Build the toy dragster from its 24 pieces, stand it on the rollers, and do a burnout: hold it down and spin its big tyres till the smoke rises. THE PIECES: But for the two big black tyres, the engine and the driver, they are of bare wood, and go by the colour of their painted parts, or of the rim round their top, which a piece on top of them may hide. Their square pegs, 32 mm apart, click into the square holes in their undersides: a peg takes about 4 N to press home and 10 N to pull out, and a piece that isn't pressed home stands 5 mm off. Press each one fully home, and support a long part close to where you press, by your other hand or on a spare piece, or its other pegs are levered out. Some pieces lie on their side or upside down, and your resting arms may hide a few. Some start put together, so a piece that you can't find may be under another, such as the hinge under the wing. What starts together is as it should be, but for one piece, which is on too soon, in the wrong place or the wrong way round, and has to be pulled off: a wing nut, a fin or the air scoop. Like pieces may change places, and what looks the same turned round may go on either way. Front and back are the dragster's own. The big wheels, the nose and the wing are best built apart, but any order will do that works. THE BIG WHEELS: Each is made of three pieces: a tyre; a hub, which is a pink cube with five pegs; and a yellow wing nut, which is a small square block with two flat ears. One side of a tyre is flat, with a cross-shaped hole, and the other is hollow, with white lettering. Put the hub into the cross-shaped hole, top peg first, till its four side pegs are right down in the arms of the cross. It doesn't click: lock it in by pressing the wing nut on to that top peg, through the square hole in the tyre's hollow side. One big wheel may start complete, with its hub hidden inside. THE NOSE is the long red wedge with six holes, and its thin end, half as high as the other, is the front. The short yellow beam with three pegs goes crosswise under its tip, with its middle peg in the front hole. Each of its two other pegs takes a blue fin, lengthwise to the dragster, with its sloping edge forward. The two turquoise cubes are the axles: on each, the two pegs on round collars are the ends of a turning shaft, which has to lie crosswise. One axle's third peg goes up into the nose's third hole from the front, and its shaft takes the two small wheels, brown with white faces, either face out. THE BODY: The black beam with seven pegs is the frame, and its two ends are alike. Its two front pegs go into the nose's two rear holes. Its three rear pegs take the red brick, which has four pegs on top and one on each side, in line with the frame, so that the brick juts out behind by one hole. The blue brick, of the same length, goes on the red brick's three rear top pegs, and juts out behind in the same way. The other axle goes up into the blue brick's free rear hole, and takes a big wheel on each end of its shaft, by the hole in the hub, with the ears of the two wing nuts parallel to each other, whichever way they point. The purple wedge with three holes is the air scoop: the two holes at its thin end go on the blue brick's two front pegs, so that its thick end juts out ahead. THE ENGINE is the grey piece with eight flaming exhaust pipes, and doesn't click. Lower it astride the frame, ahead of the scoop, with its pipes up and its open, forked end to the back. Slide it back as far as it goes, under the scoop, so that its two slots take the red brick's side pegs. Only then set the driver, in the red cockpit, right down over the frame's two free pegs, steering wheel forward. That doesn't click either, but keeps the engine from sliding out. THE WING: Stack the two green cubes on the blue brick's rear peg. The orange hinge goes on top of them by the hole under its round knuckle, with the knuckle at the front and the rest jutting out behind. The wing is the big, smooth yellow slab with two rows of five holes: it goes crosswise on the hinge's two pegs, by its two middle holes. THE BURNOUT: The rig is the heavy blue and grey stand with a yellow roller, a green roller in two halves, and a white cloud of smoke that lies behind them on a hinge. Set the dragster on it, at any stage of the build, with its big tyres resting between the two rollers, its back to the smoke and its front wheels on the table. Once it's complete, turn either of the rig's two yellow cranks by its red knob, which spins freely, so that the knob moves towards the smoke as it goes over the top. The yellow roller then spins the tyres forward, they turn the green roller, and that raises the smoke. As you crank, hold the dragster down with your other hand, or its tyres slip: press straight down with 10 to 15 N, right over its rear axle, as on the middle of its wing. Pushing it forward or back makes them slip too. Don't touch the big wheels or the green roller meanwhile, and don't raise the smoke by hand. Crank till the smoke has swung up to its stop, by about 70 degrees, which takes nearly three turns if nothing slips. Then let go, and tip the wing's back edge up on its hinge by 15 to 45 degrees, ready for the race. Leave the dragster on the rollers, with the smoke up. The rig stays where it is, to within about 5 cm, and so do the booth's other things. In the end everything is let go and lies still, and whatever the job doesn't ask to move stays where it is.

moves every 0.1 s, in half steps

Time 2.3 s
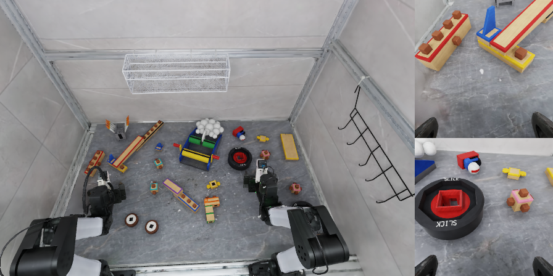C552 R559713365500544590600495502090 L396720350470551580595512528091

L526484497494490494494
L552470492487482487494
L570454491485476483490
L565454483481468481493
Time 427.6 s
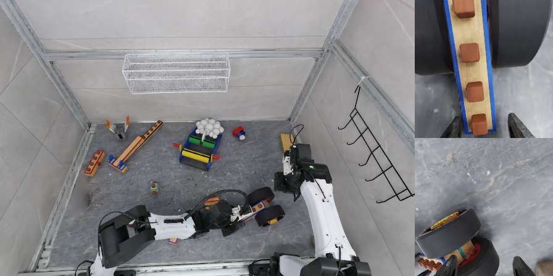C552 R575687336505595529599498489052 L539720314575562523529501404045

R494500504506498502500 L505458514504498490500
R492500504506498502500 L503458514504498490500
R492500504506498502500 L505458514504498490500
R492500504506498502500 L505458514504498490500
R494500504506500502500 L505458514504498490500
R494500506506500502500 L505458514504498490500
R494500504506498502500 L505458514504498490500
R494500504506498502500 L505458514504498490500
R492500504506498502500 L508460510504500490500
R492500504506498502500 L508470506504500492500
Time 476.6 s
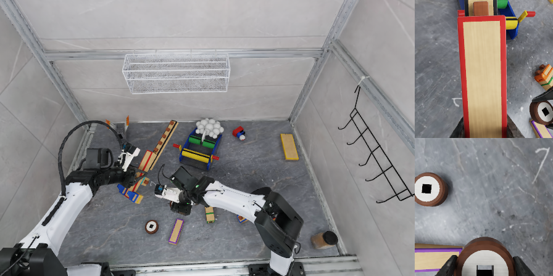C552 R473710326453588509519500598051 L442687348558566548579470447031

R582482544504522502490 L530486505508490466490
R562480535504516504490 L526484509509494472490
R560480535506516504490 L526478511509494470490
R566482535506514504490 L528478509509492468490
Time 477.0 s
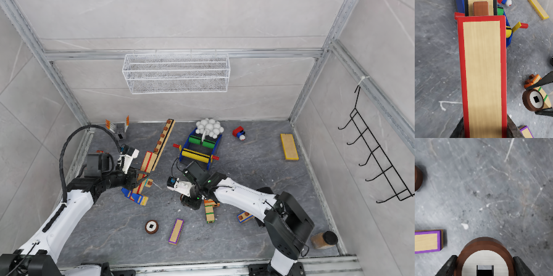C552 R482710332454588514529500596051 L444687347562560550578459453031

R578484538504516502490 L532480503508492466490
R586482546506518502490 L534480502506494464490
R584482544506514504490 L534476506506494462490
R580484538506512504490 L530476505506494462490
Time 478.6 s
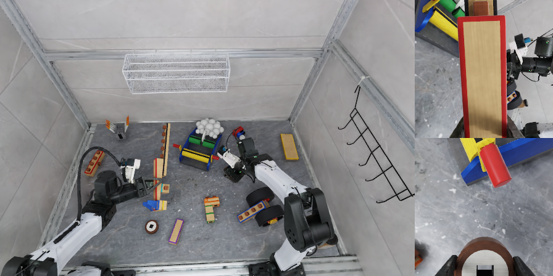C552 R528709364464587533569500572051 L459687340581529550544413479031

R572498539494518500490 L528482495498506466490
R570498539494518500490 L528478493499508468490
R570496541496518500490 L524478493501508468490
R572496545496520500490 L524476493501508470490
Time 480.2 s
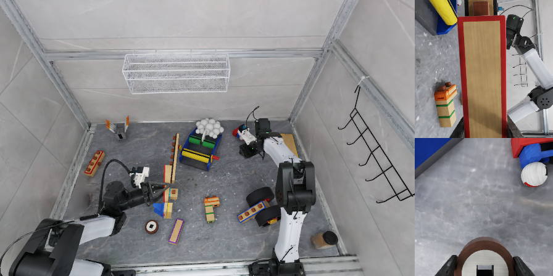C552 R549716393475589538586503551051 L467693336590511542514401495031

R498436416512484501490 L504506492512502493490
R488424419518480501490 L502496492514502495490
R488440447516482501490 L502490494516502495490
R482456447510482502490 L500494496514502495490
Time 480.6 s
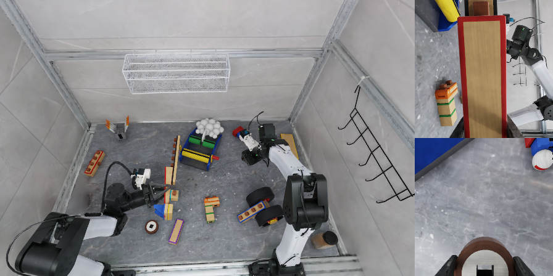C552 R549708383473587541583500556051 L468694336591509541512401496031

R477470439504480502490 L500500494514502495490
R470474417498478502490 L498506498512502499490
R464466410498476502490 L494506502510502502490
R458456410500472502490 L494500502512500503490
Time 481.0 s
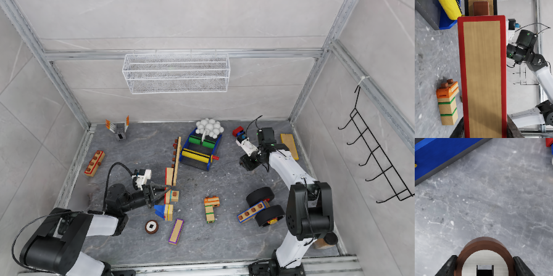C552 R545705374469587538578500562051 L468696335591509540512401497031

R454456408500468502490 L496498502512500503490
R452458404500466504490 L496496504514500501490
R452458404500466504490 L498494504514500501490
R452460402500466504490 L498492504516500501490
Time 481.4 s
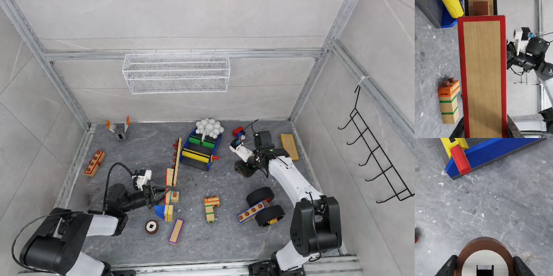C552 R537699363463586535568500573051 L468696335591510539512401498031

R452460402502466502490 L496492504516500501490
R452462402500464502490 L498492504516500501490
R454462402500464502490 L498492504516500501490
R456464404500466502490 L496492504516500501490
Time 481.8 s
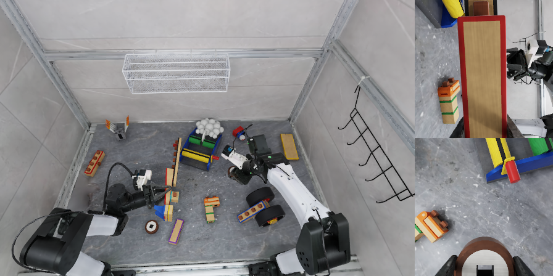C552 R528692352457584531556498583051 L468696335591510539512401498031

R458462404500466504490 L496492504516500501490
R458458408502466504490 L496492504514500501490
R458454412502466504490 L496492504514500501490
R473466431502474502490 L496492504514500501490
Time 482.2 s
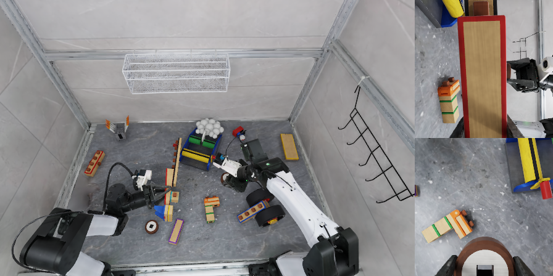C552 R520686341451583526542497591051 L468696335592510539512401498031

R473464433502474502490 L496492506516500501490
R469456431504472502490 L496492506516500501490
R460448420506466504490 L498492506514498501490
R456440416506464504490 L498492504514498499490
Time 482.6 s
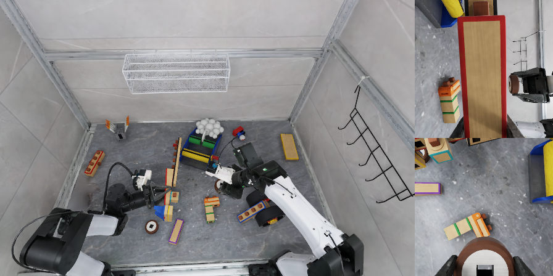C552 R514681332448583519529496596051 L468696335592510539512401497031

R458440416506466504490 L498492506514498499490
R460444418506466504490 L498492506512498499490
R450460446506474502490 L498492504512498501490
R439470475506482502490 L498492504512498501490
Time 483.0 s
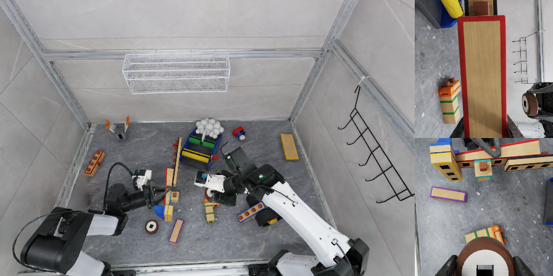C552 R504674322443581513513493599051 L468696335592510539512401496031

R436480499504488500490 L498492504512498501490
R433494521504496500490 L498492504512498501490
R434498535 L498492504512498499490
R449494532506502502490 L498492504512498499490
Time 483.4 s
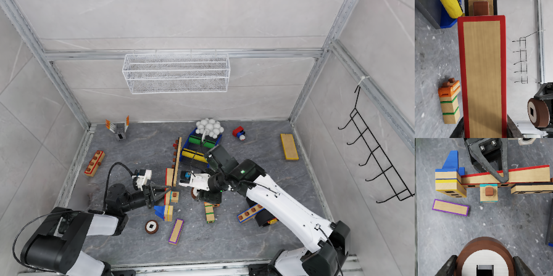C552 R493675324444582509507494600051 L468696335592509539512401495031

R453490528506502504490 L498492504510498498490
R457488520506500506490 L498494504508498500490
R467488515504498506490 L498496502508498500490
R473494513504498504490 L498496504508498500490
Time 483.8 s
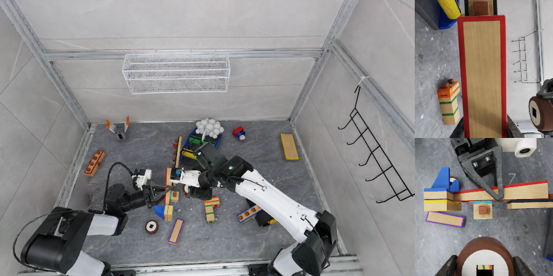C552 R486676327443582509507493600051 L468696335592509539512401494031

R479498511 L498496502508498500490
R484496507 L498496504508498500490
R490500506 L498496502508498500490
R496500506 L498496504508498500490
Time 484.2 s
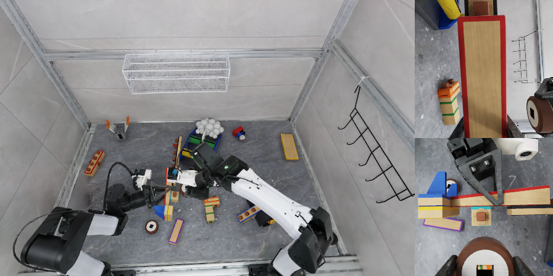C552 R484678328443581509506493600051 L468696335592509539512401494031

R498504504 L498496502508498500490
R500514502 L498496502506498500490
R502522500 L498496502506498500490
R504524498 L498496502506498500490
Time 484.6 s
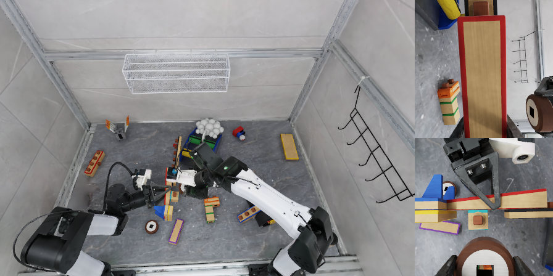C552 R483679329441580510506492599051 L468696335592509539512401494031

R504520498 L498496502506498500490
R504514498 L498496502506498500490
R504512498 L498496502506498500490
R506510496 L498496504506498500490
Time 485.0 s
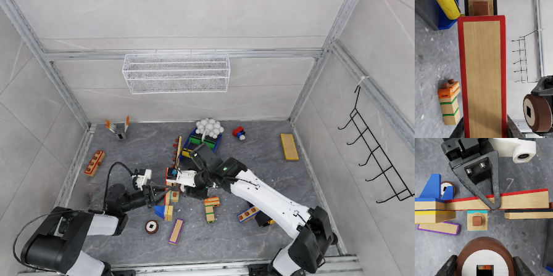C552 R482680329441580511506491599051 L468696335592509539513401493031

R506510496 L498496502
R508510496 L498498502
R506510496
R506510496
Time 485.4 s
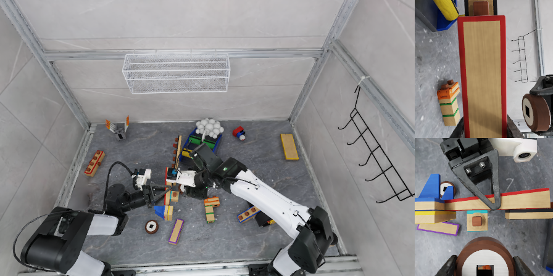C552 R482680329441580511506491599051 L468695335592508539513401492031

R506510496
R508510496
R508510496
R506508496
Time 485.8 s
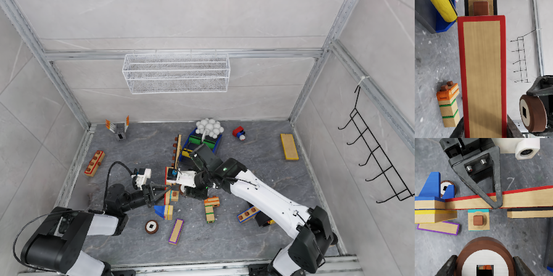C552 R482680329441580510506492599051 L468695336591508540512401491031

R506504496 L498504500
R506504496 L498504500
R506504496
R506504496
R506504496
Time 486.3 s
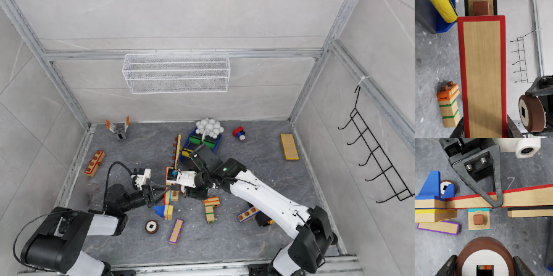C552 R483681329442581510506492599051 L468695336591508540512401491031

R506502498
R504496498
R502494500
R502494500
R502494500
R502494500
R502494500
R502494500
R482492497502498504490
R462492496504496506490
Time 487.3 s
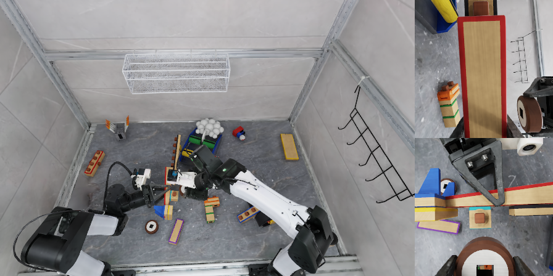C552 R482681328442581510506492600051 L468695336591508540513401491031

R450496494504494504490
R448504496
R458504504
R464498508
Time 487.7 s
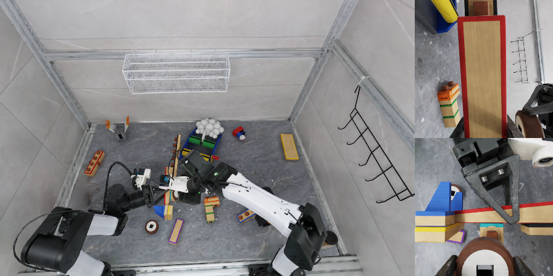C552 R476684325442581508503492600051 L468695336591508540513401491031

R467490513504500504490
R469488513504500506490
R473494511504500506490
R478500509
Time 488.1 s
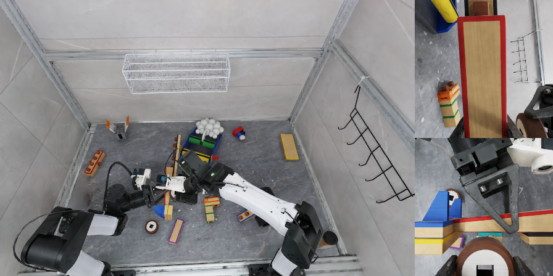C552 R474684326441580509502491600051 L468695336591508540513401491031

R482502509
R486508509
R490514508
R490518508
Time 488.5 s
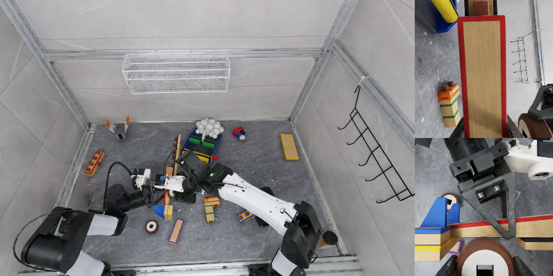C552 R472683326439579510503490599051 L468695336591508540513401491031

R492520506
R494520504
R494518504
R496514504
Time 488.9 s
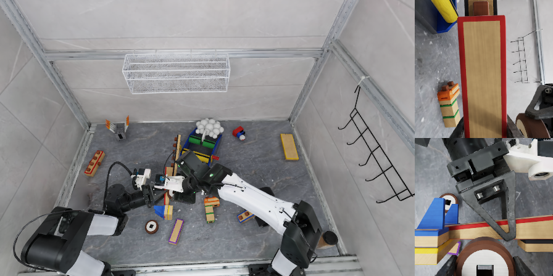C552 R472684327439579510503490599051 L468695336591508540513401491031

R496514504
R496514502
R496514502
R496514502
R496514502
R496514502
R496514502
R496514502
R496512502
R498508502
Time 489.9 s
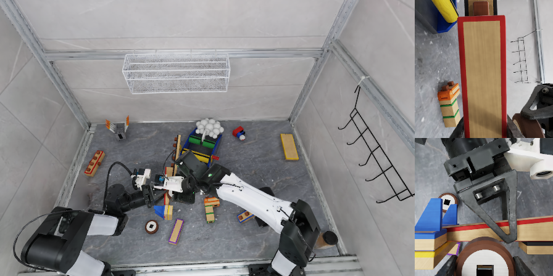C552 R471686327440579509503490599051 L468695336591508540513401491031

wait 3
R502500504
R504500506
R504500508
R504500508
R502500506
R502498506
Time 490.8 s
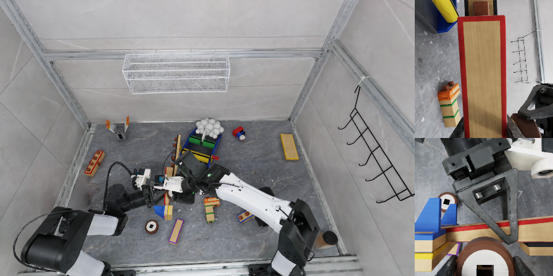C552 R471686327440580509503491600051 L468695336591508540513401491031

R502498506
R502496504
R502496504
R502496506
R502496506
R502496504
R502496506
R502496506
R502496506
R502494504
R502496506
R502494504
R502494504
R502494502
R500494502
R500496502
R502496504500500500490
R502494504
R502494502
R502494502
R502494502
R502494502
R502494502
R502494502
R500494502
R500494502
R500494502
R500494502
R498494502
R498494500
R498494500
R496494498
R494494494
R494494494
R496494496
R496494498
R496494498
R496494498
R498494498
R498494498
R496494498
R496494498
R498494498
R498494498
R498494498
R496494498
R496498498
R494502500
R494506500
R494508500500500498490 L500498500502502498490
R494512500 L500496500
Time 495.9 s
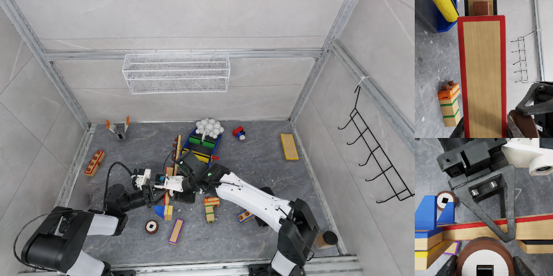C552 R472687328441580509504491600051 L468696336591508540513401492031

R494512500 L502494500
R494508498 L502486500
R494506498500500500490 L502486502506500498490
R496508498 L502484502506500498490
R496508496 L502484502506500498490
R498514496498500496490 L502480500508502496490
R502520496 L502476500510502496490
R506528494496502492490 L504472500512502497490
R510534492494502490490 L504466500514502495490
R510534492494502490490 L504466500514502495490
R510534492494502490490 L504466500514502495490
R508528494496500492490 L504472500512502497490
R504522494498500496490 L502476500510502496490
R502516496 L502482502508500496490
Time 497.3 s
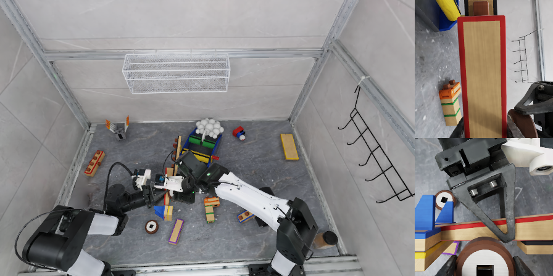C552 R472688328441580509504491600051 L468696336591509539513401492031

R500512496500500498490 L502484502506500498490
R500506498500500500490 L500488502
R496502498 L500494502502500498490
L500494502
L500492502
L500494502
L500492502
L500492502
L500494500
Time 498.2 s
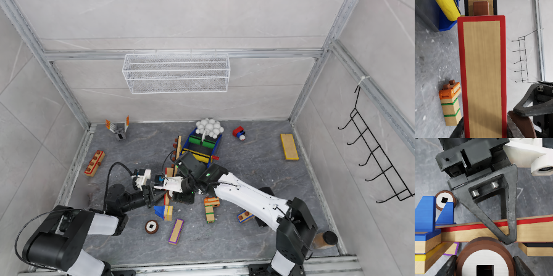C552 R471689328441581509503491600051 L468696336592508539513401492031

L500494502
R500496500 L500494502
R500494500 L500496502
R500494500 L500496502
R500494500 L500496502
R500494500 L500496502
R500494500 L500496502
R500494500 L500496502
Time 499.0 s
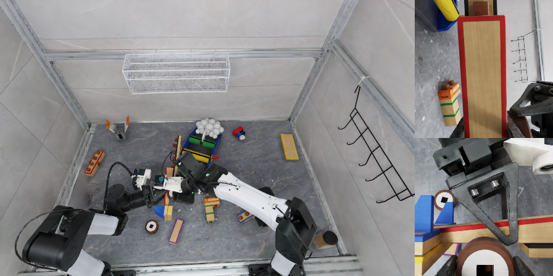C552 R471689328442581509504492600051 L468696336592508539512401491031

R500494500
R500496500
R500496500
R500496500
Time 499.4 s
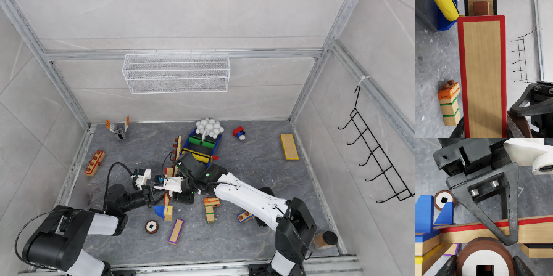C552 R471689328442581509504491600051 L468696336592508539512401492031

R510522496496500494490 L502480500510502498490
R522548491491502484490 L504462498516504495490
R535570486487504473490 L508444498524506493490
R547590480484504465490 L510428494532508491490
R545592480483504467490 L510430494532508491490
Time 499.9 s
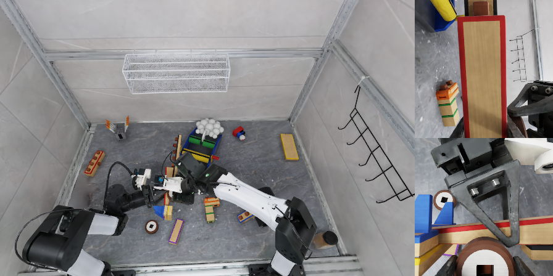C552 R471689328442581509504491600051 L468695335592507539511401490031

R545594480481504467490 L508434498530508491490
R531566487487502477490 L504456500520504495490
R520544491491502486490 L502474502514502499490
R514532493492500490490 L502486502510502500490
R506516496496500496490 L500498500504500502490
R502504498498500500490 L500506500500500502490
R498496500500500502490 L500514498496498504490
R494488502502500506490 L500520498494498506490
R492482504504498508490 L498526498492498506490
R490478504504498508490 L498528498490498506490
R490478504504498508490 L498528498490498506490
R490480504504498508490 L498528498492498506490
R492484502502498506490 L498524498494498506490
R496490502 L500518498494498504490
R498496500500500502490 L500514498496500504490
R500502500 L500510498498500504490
L502510498
L502510498
L502510498
